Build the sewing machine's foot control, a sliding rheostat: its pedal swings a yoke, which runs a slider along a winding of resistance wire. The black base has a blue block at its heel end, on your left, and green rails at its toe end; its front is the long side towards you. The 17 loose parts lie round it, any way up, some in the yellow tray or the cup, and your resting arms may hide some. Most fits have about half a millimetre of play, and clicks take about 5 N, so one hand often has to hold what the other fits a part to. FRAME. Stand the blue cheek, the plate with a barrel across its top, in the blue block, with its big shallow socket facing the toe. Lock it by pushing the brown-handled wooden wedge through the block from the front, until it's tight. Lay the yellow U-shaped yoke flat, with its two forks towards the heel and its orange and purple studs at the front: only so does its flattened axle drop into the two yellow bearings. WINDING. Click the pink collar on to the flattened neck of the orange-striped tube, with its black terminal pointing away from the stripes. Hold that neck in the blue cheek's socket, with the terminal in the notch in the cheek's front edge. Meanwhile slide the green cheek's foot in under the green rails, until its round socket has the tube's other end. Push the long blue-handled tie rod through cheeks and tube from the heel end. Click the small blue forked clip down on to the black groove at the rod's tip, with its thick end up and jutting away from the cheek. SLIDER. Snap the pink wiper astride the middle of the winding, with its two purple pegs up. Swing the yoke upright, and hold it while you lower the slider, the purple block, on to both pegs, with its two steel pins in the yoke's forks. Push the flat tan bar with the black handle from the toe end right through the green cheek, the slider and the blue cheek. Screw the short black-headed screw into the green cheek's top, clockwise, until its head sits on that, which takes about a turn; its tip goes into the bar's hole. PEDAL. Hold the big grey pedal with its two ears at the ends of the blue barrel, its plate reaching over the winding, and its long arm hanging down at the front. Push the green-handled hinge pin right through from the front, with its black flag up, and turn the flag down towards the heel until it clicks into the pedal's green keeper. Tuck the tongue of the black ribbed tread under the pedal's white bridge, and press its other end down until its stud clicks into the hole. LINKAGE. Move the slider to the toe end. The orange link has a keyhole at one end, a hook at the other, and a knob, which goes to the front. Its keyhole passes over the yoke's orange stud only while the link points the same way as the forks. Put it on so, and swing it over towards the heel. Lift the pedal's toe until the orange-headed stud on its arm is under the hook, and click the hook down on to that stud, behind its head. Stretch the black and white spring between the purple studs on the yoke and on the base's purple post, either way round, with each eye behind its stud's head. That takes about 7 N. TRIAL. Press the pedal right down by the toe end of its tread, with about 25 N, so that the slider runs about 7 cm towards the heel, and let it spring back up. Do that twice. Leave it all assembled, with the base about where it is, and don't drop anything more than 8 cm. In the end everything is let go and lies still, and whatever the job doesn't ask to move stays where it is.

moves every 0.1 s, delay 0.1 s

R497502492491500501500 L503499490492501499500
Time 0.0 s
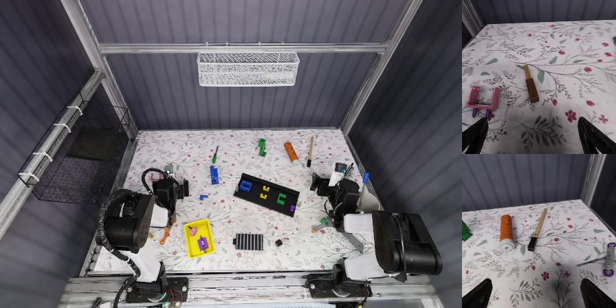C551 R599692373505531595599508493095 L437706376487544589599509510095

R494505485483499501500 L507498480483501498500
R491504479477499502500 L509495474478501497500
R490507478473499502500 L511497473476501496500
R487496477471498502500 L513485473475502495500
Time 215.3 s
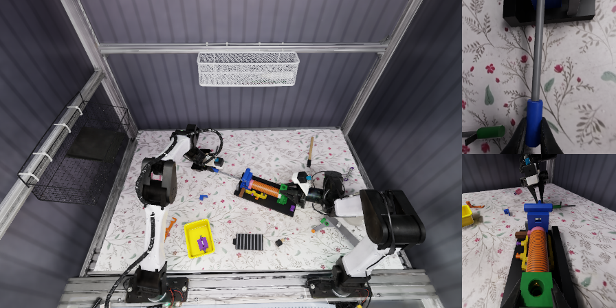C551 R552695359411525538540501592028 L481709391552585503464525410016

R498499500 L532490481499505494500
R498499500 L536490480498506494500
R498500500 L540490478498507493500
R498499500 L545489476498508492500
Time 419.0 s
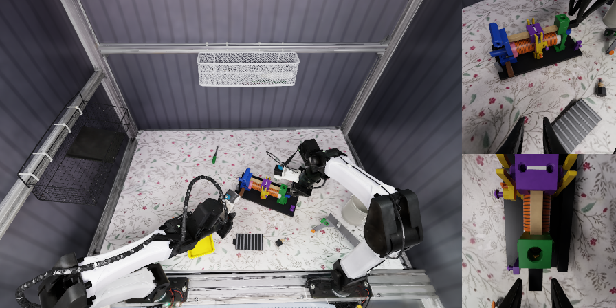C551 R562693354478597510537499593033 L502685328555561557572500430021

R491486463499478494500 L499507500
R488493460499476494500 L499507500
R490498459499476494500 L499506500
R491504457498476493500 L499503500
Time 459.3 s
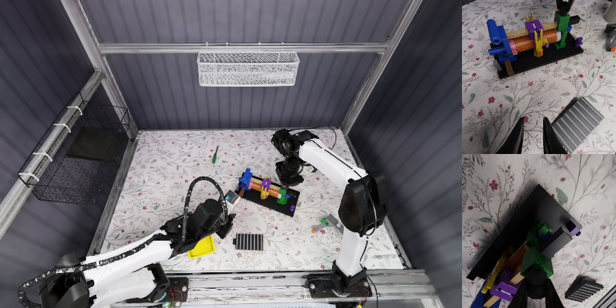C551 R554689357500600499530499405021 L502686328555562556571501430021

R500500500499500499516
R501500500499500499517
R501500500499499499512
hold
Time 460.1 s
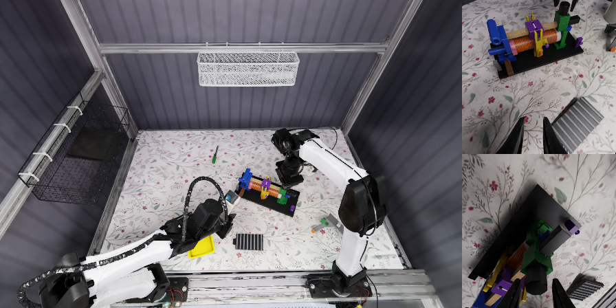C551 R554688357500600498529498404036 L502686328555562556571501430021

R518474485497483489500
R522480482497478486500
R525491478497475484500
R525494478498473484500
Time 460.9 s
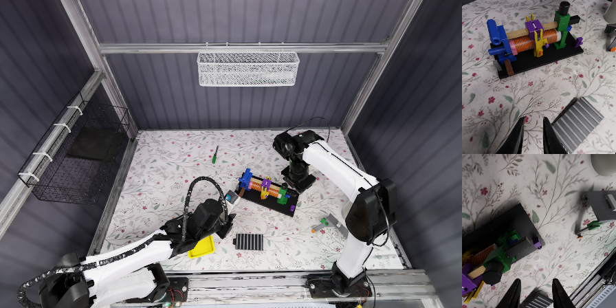C551 R564682347522597497561484423036 L502686328555562556571501430021

R524510484498473485500
R524510485498474485500
R523509486498474485500
R523509486498474485500
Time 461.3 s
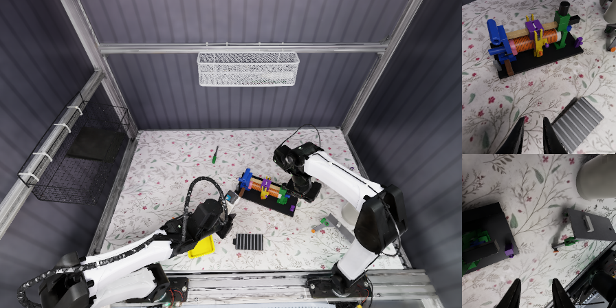C551 R571685340536593499575471441036 L502686328555562556571501430021

R522509486498474485500
R523509486498474485500
R522509487497475484500
R522510487497475484500
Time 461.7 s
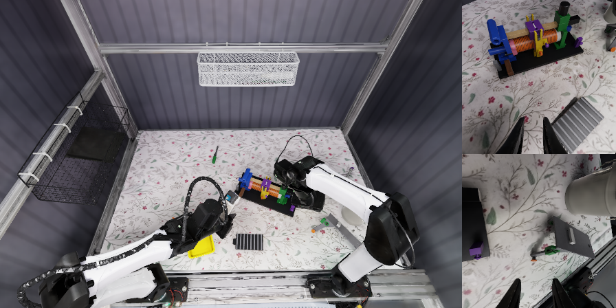C551 R577688334547588505582457463036 L502686328555562556571501430021

R522510487496475484500
R523510486496475484500
R522508487496475484500
R521508487496476484500
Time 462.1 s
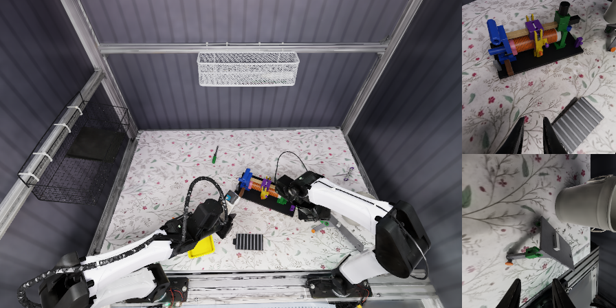C551 R584692327558581511582444486036 L502686328555562556571501430021

R521509487496476483500
R522509487496477483500
R521508487496478483500
R519507489497480485500
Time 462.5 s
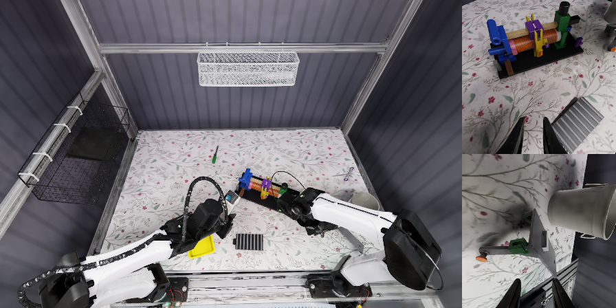C551 R590695321566573520573432509036 L502686328555562556571501430021

R515505492498483487500
R513504494498487490500
R510504496499490492500
R509504495499491493500
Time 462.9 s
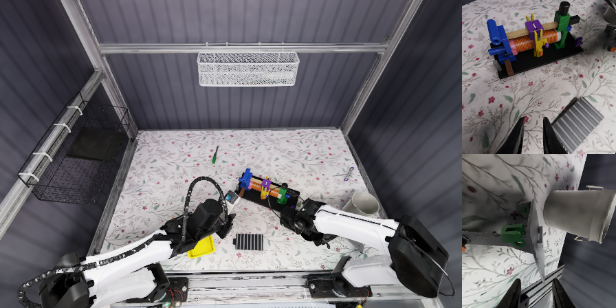C551 R594697318569567528563425522036 L502686328555562556571501430021

R509504495499492493500
R509504495499492494500
R509504495500493494500
R508503495500494494500
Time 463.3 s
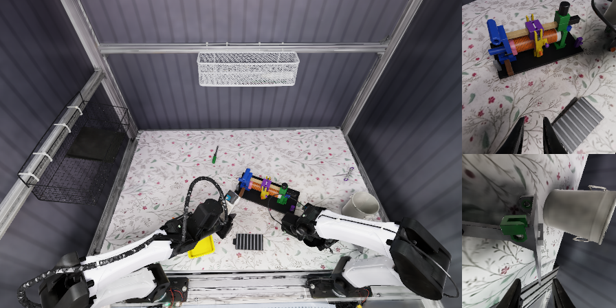C551 R596698316570564531558423528036 L502686328555562556571501430021

R506502497500495495500
R505501499501497496500
R505500500501498497500
R505500499501498497500
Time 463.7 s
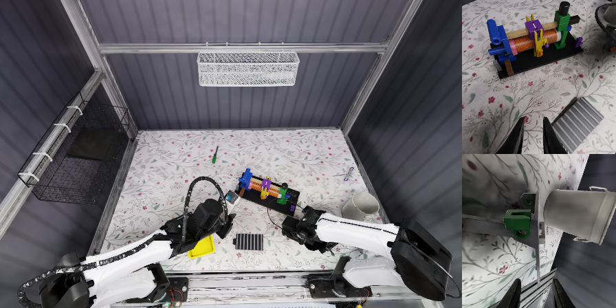C551 R596698315570563533555422530036 L502686328555562556571501430021

R505501499501498497500
R505501499501498497500
R504500500
R502500501
hold
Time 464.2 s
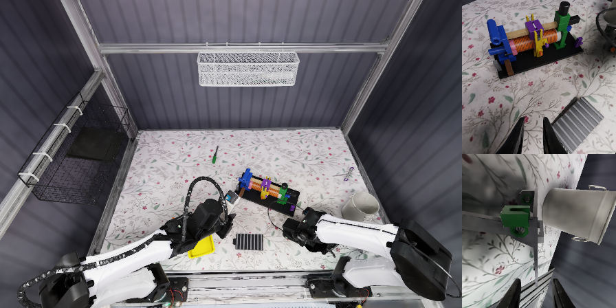C551 R597699315572561534553421531036 L502686328555562556571501430021

hold
hold
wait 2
R504507507500499501500
R507513512501498501500
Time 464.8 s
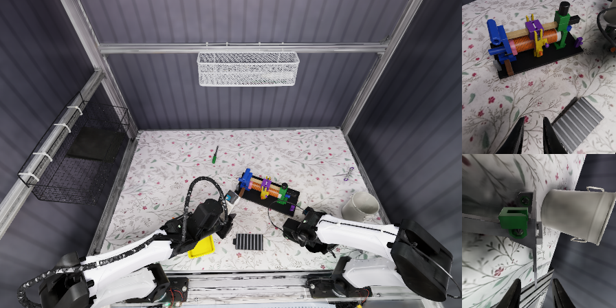C551 R597699315571561535553421531036 L502686328555562556571501430021

R508516516501497502500
R504514518501495502500
R503510515501496501500
R503507510501498501500
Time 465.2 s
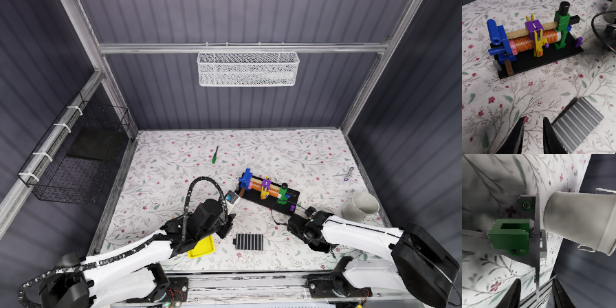C551 R601703318570562535553421531036 L502686328555562556571501430021

R505506506
R506505503500500500500
R506504502500501500500
R506504502
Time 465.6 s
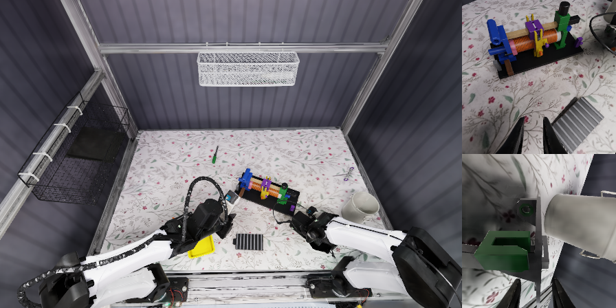C551 R603705319570562536553421531036 L502686328555562556571501430021

R506503502500502500500
R504502502
R501501503
R500501502
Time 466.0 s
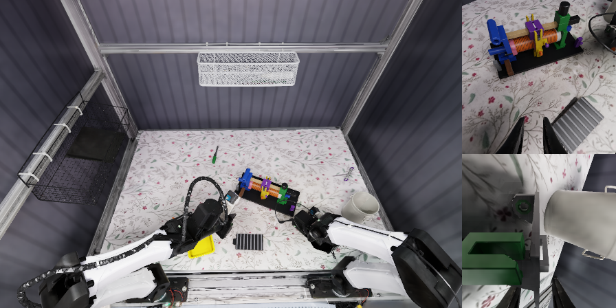C551 R605706318571562534554421531036 L502686328555562556571501430021

hold
hold
hold
R500500501500500500464
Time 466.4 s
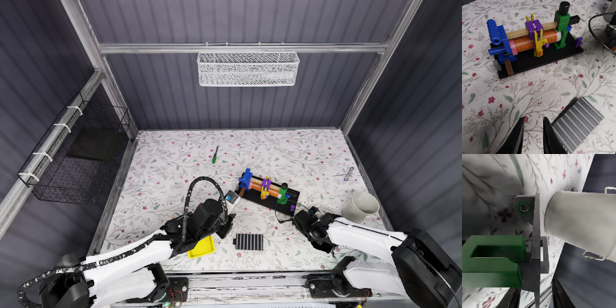C551 R605706319571562534554421531036 L502686328555562556571501430021

R500500501500500500464
R500500500500500500485
hold
hold
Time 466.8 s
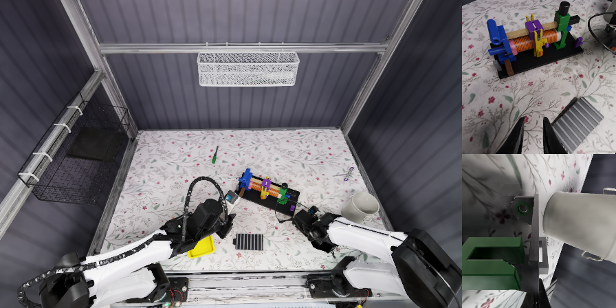C551 R605706319571561535553421530004 L502686328555562556571501430021

hold
R503482495496500498497
R507464490493500496497
R504448494493499497497
R501442498494498498497
